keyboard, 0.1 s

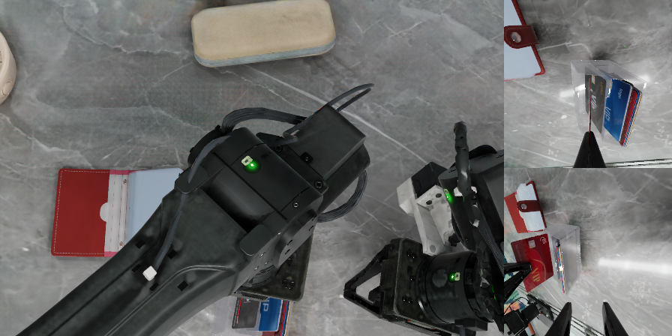R 112 648 109, -56 82 9, 81 57 -15, 31. L -5 651 130, -4 100 0, 98 4 -19, 0. Camera 752, 0 94 35, 100 0 0

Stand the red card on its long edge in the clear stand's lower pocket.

R> x1 L> f5 j1 x1
